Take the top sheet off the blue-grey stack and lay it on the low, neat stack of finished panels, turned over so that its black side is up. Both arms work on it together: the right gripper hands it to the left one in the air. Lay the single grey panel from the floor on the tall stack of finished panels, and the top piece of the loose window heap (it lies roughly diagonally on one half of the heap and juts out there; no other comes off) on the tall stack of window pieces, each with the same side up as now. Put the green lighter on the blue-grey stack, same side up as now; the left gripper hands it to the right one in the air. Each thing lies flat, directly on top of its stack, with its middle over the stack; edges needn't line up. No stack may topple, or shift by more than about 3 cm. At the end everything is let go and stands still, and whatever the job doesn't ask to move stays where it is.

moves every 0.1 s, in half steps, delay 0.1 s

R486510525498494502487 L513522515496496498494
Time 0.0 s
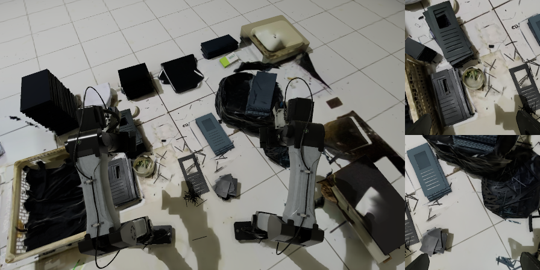C560 R561672343499590544600499504092 L424670338496587549600502505092

R471522547494488503487 L525542533494494495494
R459530568491484505493 L532562543491490493500
R469516555497488506500 L521552530490490495500
R465506553501488506487 L522552526492488495493
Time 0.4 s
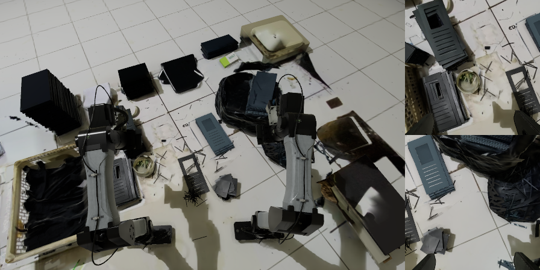C560 R557679349495593537599501510079 L429676343498589546600499506087

R456504556503488506488 L529552529494488497493
R445514569501484508494 L539566532492486497500
R457512552499488508500 L526552521492488497500
R455514548499490508487 L525554516492486497493
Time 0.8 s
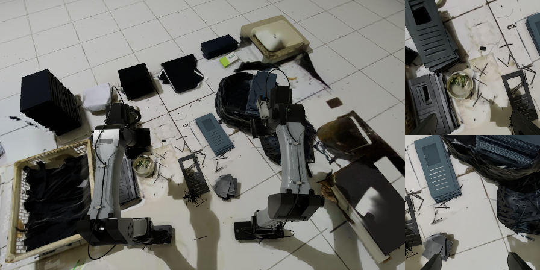C560 R551683357491594533598503517067 L435684348498590543600497509081

R449512551501488508488 L531556517494486499493
R438522560501486508494 L542568520492486499500
R451518546501488508500 L529556513492488499500
R450520541499490508488 L527554509494486499493
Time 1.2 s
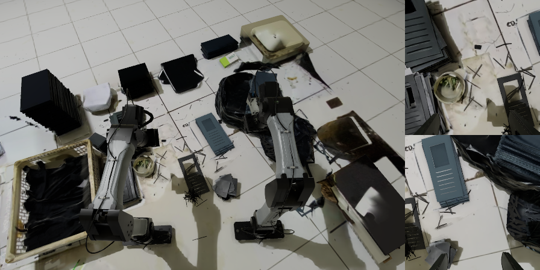C560 R544689364487595529597506523055 L441693351498592540599496513074

R444518543499488508489 L533556507496486502493
R433528552499486508495 L546570506494486501500
R448522539499490508500 L530556503494488501500
R448524535499490508488 L528556499494486503494
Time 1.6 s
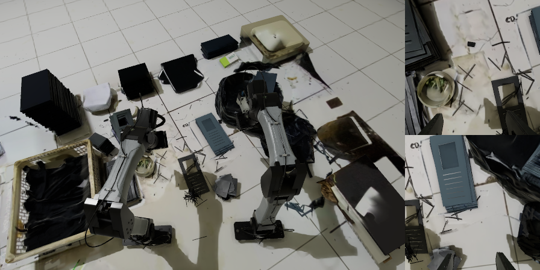C560 R537695370484596524595509529044 L448702353497592538598496518068

R442522537499490508488 L532558499498486504494
R428532543499486508495 L545570496496486504500
R443526533499490508500 L527556493496488504500
R443528529497490508489 L525554488498486504493
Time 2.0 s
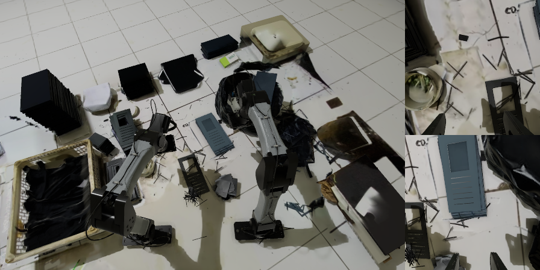C560 R529702374481596519593511535032 L455711352495593536598496522062

R441528528499490508489 L529558487500486504493
R426540533497488508495 L540570482498486504500
R442530522497490506500 L526556484495488506500
R442532520497492506489 L522554480497486506493
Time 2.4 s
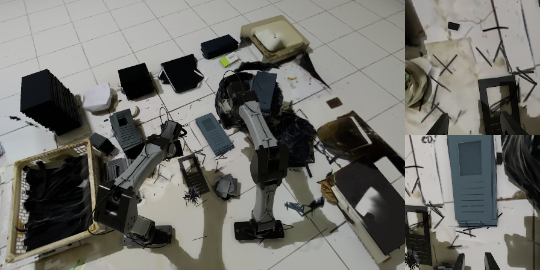C560 R521710377479597514591514540022 L462720350494594535597497525056

R439532524499492508489 L526556478501486506493
R427542525497488508495 L533570471501486506500
R440534516497490506500 L520556476499488506500
R442538515497492506495 L515554471501486506493
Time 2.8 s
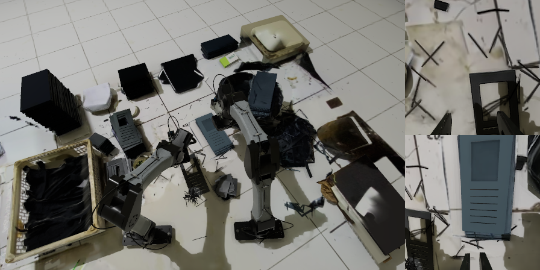C560 R513717379478597509588516544011 L468729347492594534596498529050

R442540517499492508495 L519556470505486507493
R438550516497492508500 L522564460503486506500
R449542509497492506500 L511552467501488506500
R463538508499496506496 L498528484501488506500
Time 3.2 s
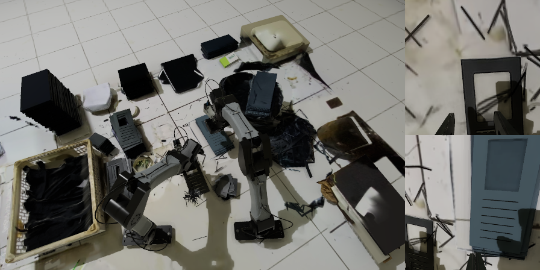C560 R505727380477597504586518548002 L473739341489593534594499533043

R473530509503498506500 L492510497504492504500
R482538504 L492506501504494504500
R487546493494498503500 L494506499504498504500
R485542490494498501500 L494506499
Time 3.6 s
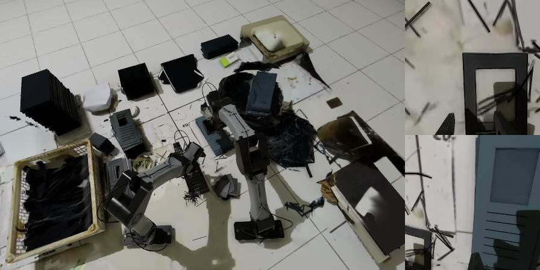C560 R503730382476597507585518549000 L473740341488593534593499536043

R485538490494498501500 L494506497
R485534490496498502500 L494504497
R487534493 L496502500
R489534493494498501500
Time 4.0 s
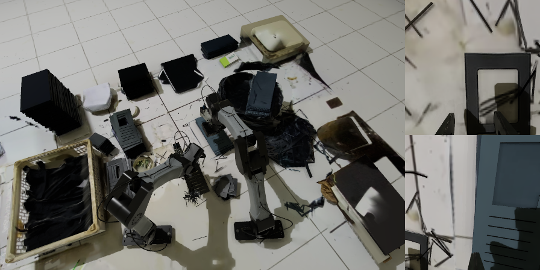C560 R502734382476597507585518549000 L473740340486593535593500537043

R489534493494498501500
R489528493
R488520495
R489516493
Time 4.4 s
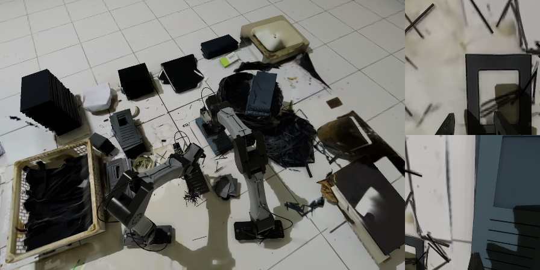C560 R502737382476597506585518549000 L472740340486592536593500537043

R488514495
R489514493
R489514493
R491514493
R494510495
R498504498
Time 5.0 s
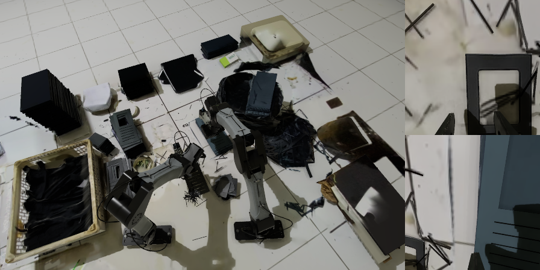C560 R501738381475597504585519550000 L472740340486592536593500537043

hold
hold
hold
R500510502 L502512498
R498518502 L502522498
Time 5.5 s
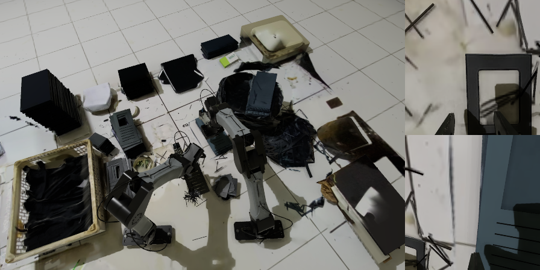C560 R501739381475597504585520550000 L473740341486592536593500537043

R498524500 L501526494
R498524498 L499522494
R498522498 L500518496
R498514498 L500510498
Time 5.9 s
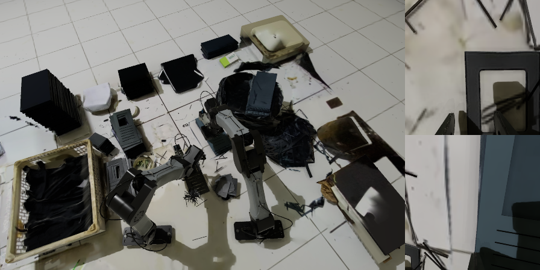C560 R500742381475597504585520549000 L472744340486592536593500536043

R500514498 L500512498
R500514498 L502512498
R500518498 L502516498
R500514498 L500510498
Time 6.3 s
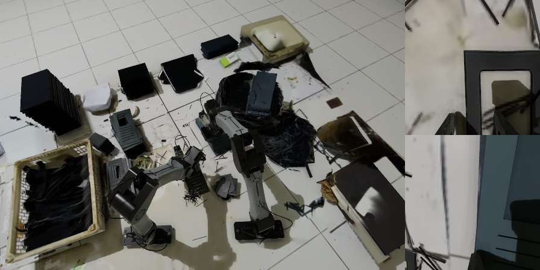C560 R500744381475597505585520549000 L472746340486592536593500536043

R500508498 L500504498
R500504498 L500504496
L500504496
L500504496
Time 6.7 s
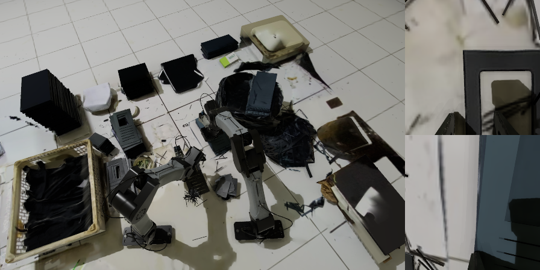C560 R500745381475597504585520549000 L473747340486592536593500536043

L500504496
L500504496
L500504498
L500504498
L500504498
L500504498
L500504498
R502504500 L500504498496502500460
R502506500 L500504498496502500460
R502506500 L502504496496502498482
R502506500 L502504496496502498485
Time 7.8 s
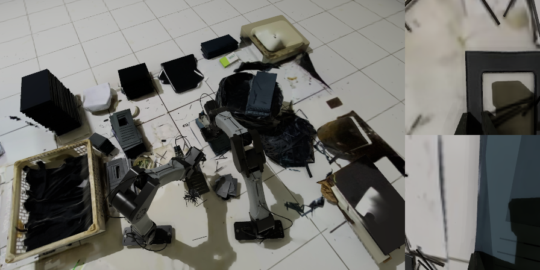C560 R500745381475597504585520549000 L472747340485592537593501537016

R510506501500498500500 L495476506496502498485
R518506504500494500500 L487448513496500498485
R518506504500494500500 L490444517
R520504504500490500500 L487436547505502494490
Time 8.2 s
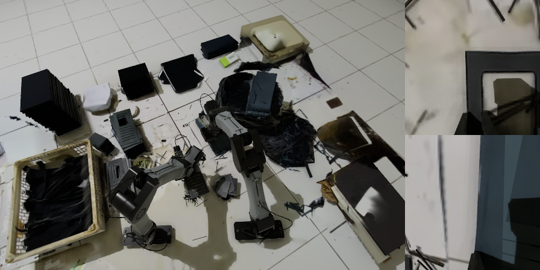C560 R500745381475597504584520550000 L471746339483593532593504537016

R525504506498488500500 L487430575507502493490
R531506507498486498500 L485424593509502493490
R535504513500484498500 L477432594507504495490
R541504514500484496500 L468444585502506498490
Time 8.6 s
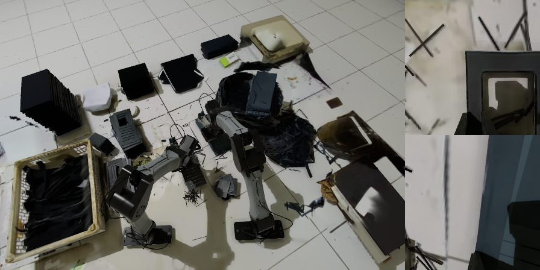C560 R500745381472596502580522555000 L467738348485594531592502540016

R547504517500486496500 L464448585502506498490
R550504519503486494500 L460446585504508498490
R552506521503486492500 L454446582504508496490
R554506523503486492500 L450446578504508498490
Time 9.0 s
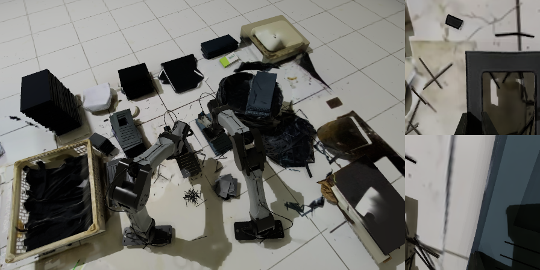C560 R502745381470596499574524562000 L460733361485594529591502541016

R550506523505492492500 L447446575506508499490
R546506521505496492500 L443446573506508499490
R544506518503500490500 L439446568506506499490
R541506516503502490500 L433446566506506499490
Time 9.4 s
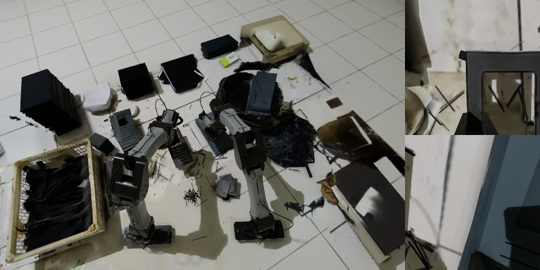C560 R503745381470595498571524566000 L452729370485595529591502541016

R538506518503502490500 L432446562506508499490
R539506516503502490500 L430448560506508499490
R534496517503504490500 L426450555506508501490
R527486513503504490500 L423450553508508501490
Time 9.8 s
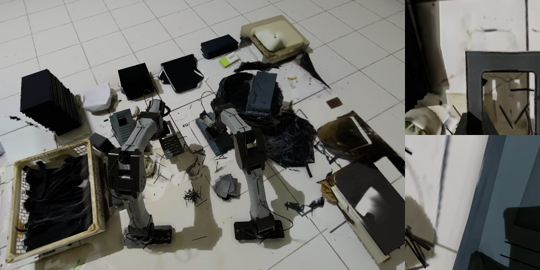C560 R505745382470595498571524566000 L441725378486595528591501542016

R519476510503504492500 L421452549508508501490
R509468509504504496500 L417454544508506501490
R497458510506504501500 L416456540508508501490
R489448511506504503500 L414458536508508501490
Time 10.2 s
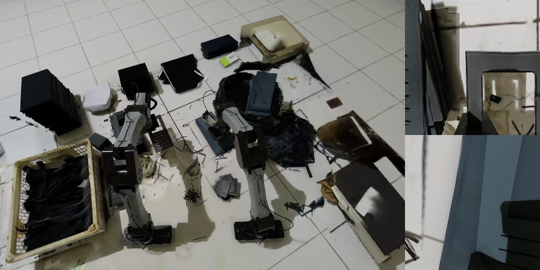C560 R509745382476597497574520564000 L428722384486595529591501542016

R485450513508504505500 L413460532508508503490
R483456514509502507500 L411464530508508503490
R483462510507502507500 L411466526508508503490
R483462508505502509500 L410468521508508503490
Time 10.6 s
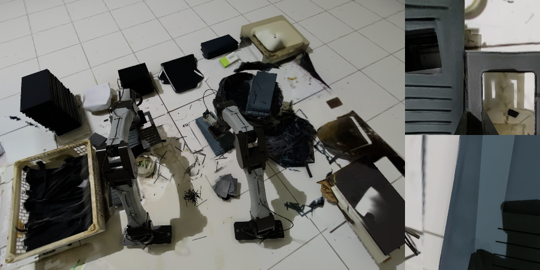C560 R510743382478597497575519564000 L412720388485594530590501543016

R481462510507502509500 L408470517508508503490
R481464510507502509500 L414470516510506503490
R483468506505502509500 L437472512508508503490
R483470504505500507500 L449472509508508503490
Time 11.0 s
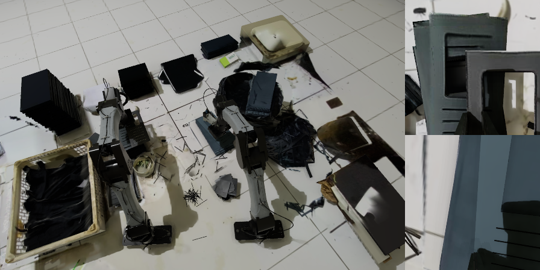C560 R510742383477597497575519563000 L400720390485594530590501543016

R486472503505500507500 L455470510508508503490
R490476503506498505500 L453470508508506503490
R494478501 L453472506508504503490
R498484502 L459472504508504503490
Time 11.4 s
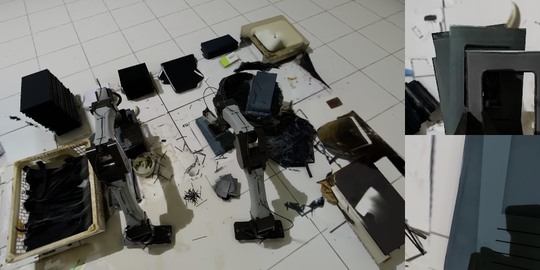C560 R509740383475597499575520563000 L394720390485594531591501542016

R498492500 L465472505508506503490
L469470507508506505490
L469470507508504505490
L469470507508504503490
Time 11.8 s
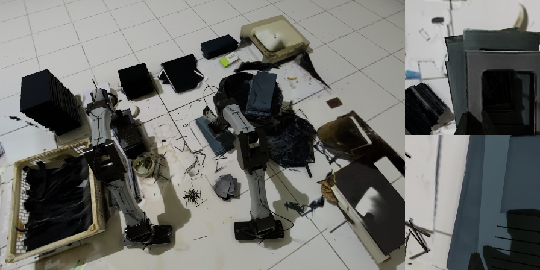C560 R508738384474597500575520563000 L390720390485594531591501542016

L469472507508504503490
L473470505508504503490
L481472506506504503490
L485470507506504503490
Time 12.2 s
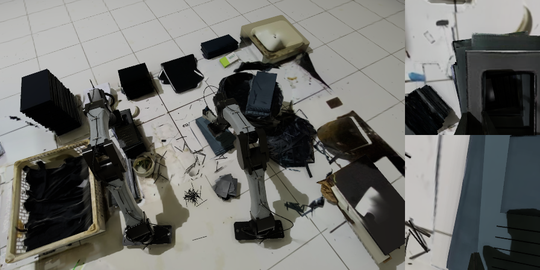C560 R508738384474597500575520563000 L388720390485594532591501542016

L485470507508504503490
L487470507508504503490
L487470505508502503490
L487472505506502503490
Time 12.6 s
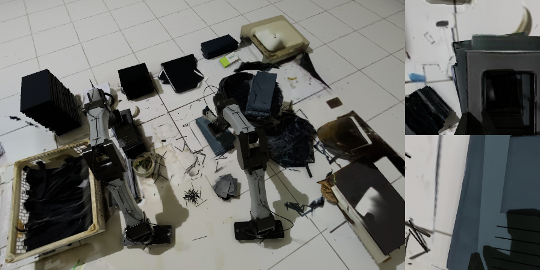C560 R508738384474597500575520563000 L387720390485593533591501541016

L492478503
L496484502
L500494500
hold
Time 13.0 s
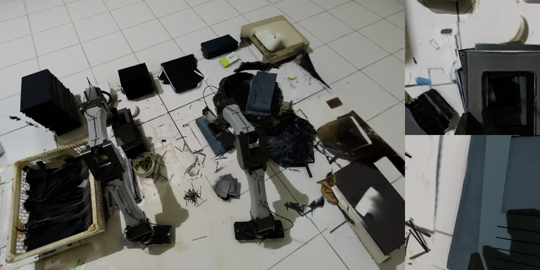C560 R508738384474597500575520563000 L386717391484593534592501540016

hold
hold
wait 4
R509486509512492505514 L500514500
R516470520523482512507 L500530500
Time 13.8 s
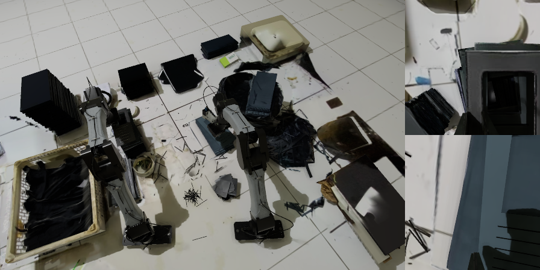C560 R508739383474597500574520564002 L386717391484593534592501540016

R523454530535474515506 L500538498
R529446533538472518500 L505540490
R535448530541470516507 L503524492
R534452525539470516505 L503514494
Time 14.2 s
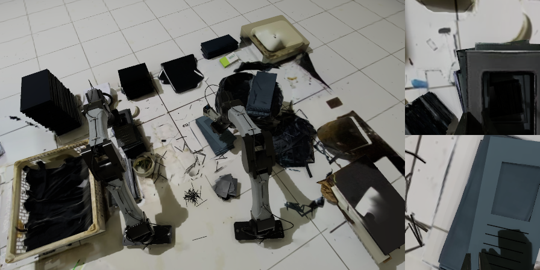C560 R511732387468594514565512575011 L386721391484592535592501540016

R532454521539468512507 L503510494
R532454519541468510505 L503510494
R533452515543468508507 L503510494
R533452511544468506505 L503510494
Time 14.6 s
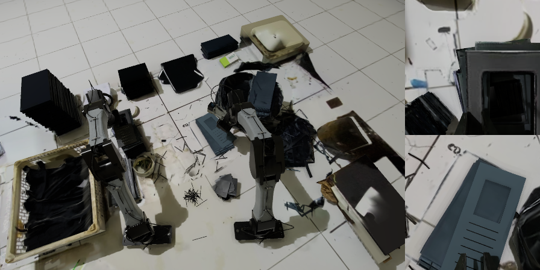C560 R515724390460587529552496585020 L386721391484592535592501540016

R533452509544470504507 L502506496500500500523
R533454507542470502505 L500500498502500500523
R532458503540472500507 L510466499504498498517
R530460503538474498505 L522436500504498496500
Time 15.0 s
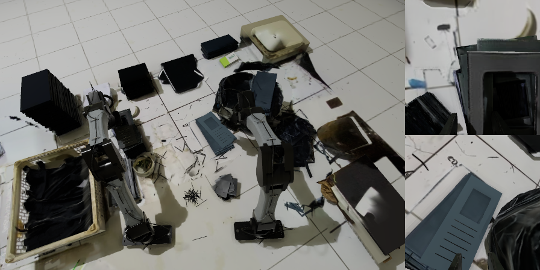C560 R520715391454578543540475588029 L386723391484593534592501540037

R522470502530480499500 L524426502506498497500
R522474502528482499505 L540416518519496494500
R522476500528484499505 L565420518523494490500
R526476499528484497500 L587424516526492484500
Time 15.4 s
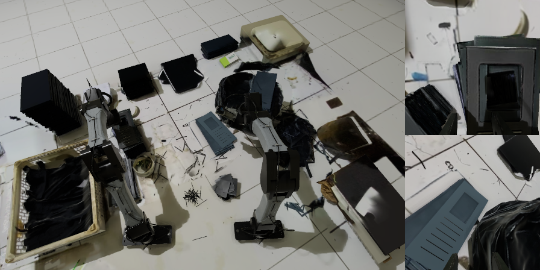C560 R524709391450569552528457586037 L389715390487592536591497542038

R520482500520488498500 L571446513519494486500
R520480500520488498500 L572458505516492481500
R520480500524488498500 L574464499514492479500
R526476499526486497500 L585458496516490477500
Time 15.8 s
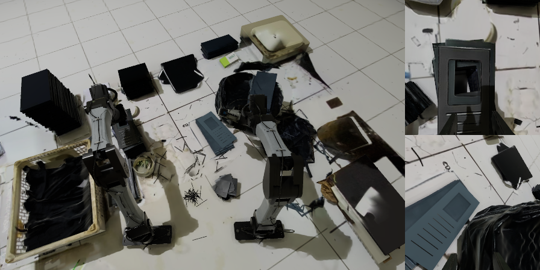C560 R526705390448564557522445581037 L400708390492590543589486544038

R520482498520490498500 L570458503516494481500
R520482498520490496509 L574456499516494479500
R520484496523490494509 L577460491514492477500
R525480494527488493500 L588460486515492473500
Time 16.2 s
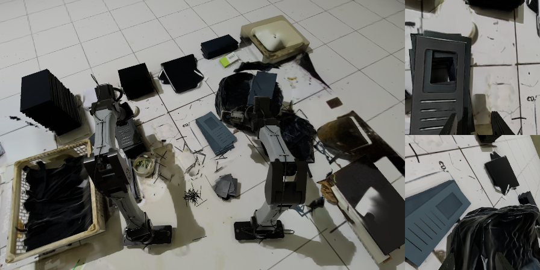C560 R528702389447559561516436575044 L409703390498587550586477545038

R520484498520490496500 L573464493512494479500
R520486496520490496500 L571464489512494477500
R520486496523490494500 L574468483512494475500
R525486492525490492500 L587466474511496471500
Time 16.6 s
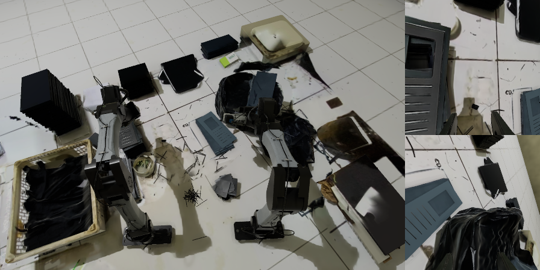C560 R531698388446552566508425566046 L421698387506583556581464545038

R518488496519492494500 L572468483508498477500
R518498498519492494508 L570468481508496477500
R520508500523492492508 L575472475509496473500
R526514499525490490500 L588472464507498469500
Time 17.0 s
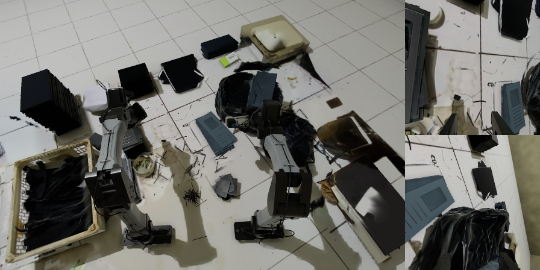C560 R532695387445546570502417556051 L430694384513579560577454544038

R522514498517492494500 L567472474506498475500
R520528502517492494500 L567474472506498475500
R520542504519494492500 L570480467505498472500
R522560504519494492500 L585480454503500468500
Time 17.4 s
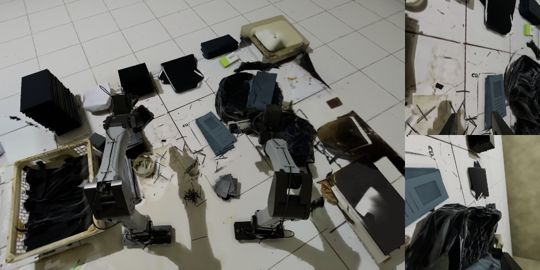C560 R535697387445539573496411545053 L440691379522574563571443543038

R520556504509496495500 L566480466503500474500
R518572504502496496500 L562480464501500472500
R516590504502496496500 L566484458499500470500
R518608502500496496500 L577486447499502466500
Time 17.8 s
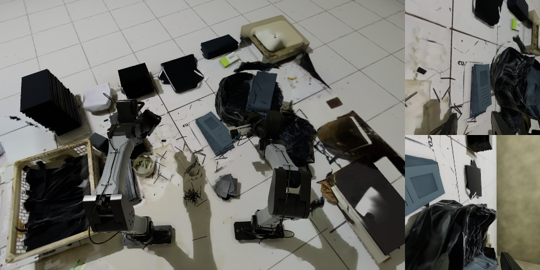C560 R536701387444532577490406533053 L450688373531570565563434541038

R516594500494498497500 L562484462501502472500
R515592493496498498500 L536490479498502482500
R515592489502498498500 L519498494497500490500
R516606483498498498500 L514504497497502494500
